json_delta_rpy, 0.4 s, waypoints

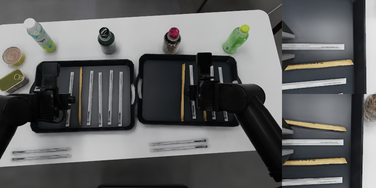R 539 -194 30, 31 0 -95, 1 -100 0, 29. L 507 290 30, 31 -1 -95, 0 -100 1, 29. Camera 300 3 869, 26 1 -96, 0 -100 -1

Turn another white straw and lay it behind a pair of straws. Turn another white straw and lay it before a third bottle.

{"right": {"position": {"x": 1.3, "y": -0.4, "z": -8.1}, "rotation": {"roll": -0.1, "pitch": 0.0, "yaw": -0.4}, "grip": 0.04}, "left": {"position": {"x": 1.8, "y": -1.3, "z": -8.7}, "rotation": {"roll": 0.3, "pitch": 0.1, "yaw": 0.1}, "grip": 0.05}}
